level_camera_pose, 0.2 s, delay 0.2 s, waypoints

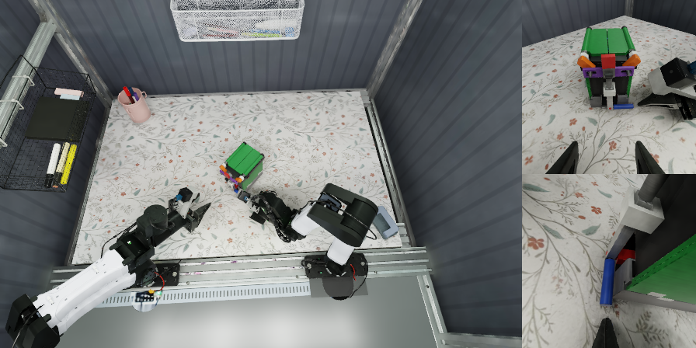R -36 947 385, -60 54 59, 51 -32 80, 0. L -183 832 333, 61 35 71, 76 0 -65, 48. Camera 965, 0 89 46, 100 0 0
R491737346440554559551468580000 L454708333561535571576500435048

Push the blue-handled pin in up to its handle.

R488736347439552559550468580000
